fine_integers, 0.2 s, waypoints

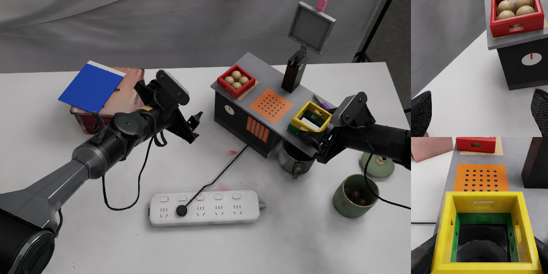R 433 -230 172, 57 63 -53, 74 -67 1, 63. L 492 47 179, 71 -44 -54, -65 -70 -28, 87. Camera 8 6 847, 51 -1 -86, -2 -100 0
43264,-23019,17154,-22391,-10030,-12524,6304,49199,4736,17852,24060,-11679,14449,8688

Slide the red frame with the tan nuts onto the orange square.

42927,-22982,17066,-22377,-10061,-12280,5284,50185,182,18595,22551,-10541,13370,8741
